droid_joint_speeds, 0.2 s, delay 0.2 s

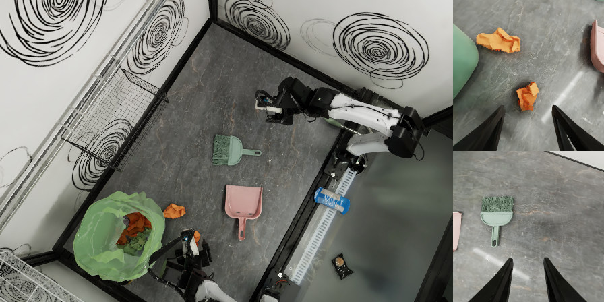R joints 0 75 51 -34 -14 -20, 325 -262 145, 51 25 -82, 42 -91 -1, 46. L joints 9 94 49 -28 28 54, 326 281 53, 32 -43 -84, -75 -66 5, 72. Camera 282 127 1224, 10 -17 -98, -86 -51 0

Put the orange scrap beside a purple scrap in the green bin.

[0.00, 0.00, 0.00, 0.00, 0.00, 0.00, 0.50, -0.11, 0.24, -0.08, 0.41, -0.04, -0.14, 0.21]
